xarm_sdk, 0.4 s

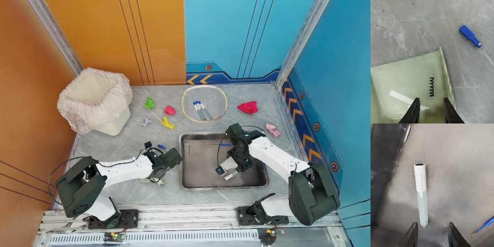R 200 -222 67, 3 0 -100, 87 49 2, 37. L 219 143 44, 45 21 -87, 40 -92 -2, 30. Camera -120 -8 912, 55 1 -84, -2 -100 -2
right.set_servo_cartesian([199.7, -221.7, 66.9, 178.6, 0.6, 119.2])
right.set_gripper_position(340)
left.set_servo_cartesian([219.3, 143.0, 44.5, -178.9, -29.8, 23.1])
left.set_gripper_position(277)

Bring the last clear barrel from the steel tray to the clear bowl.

right.set_servo_cartesian([189.0, -224.9, 66.6, 180.6, 0.1, 120.2])
right.set_gripper_position(346)
left.set_servo_cartesian([219.4, 143.2, 44.6, -178.9, -29.8, 23.1])
left.set_gripper_position(279)
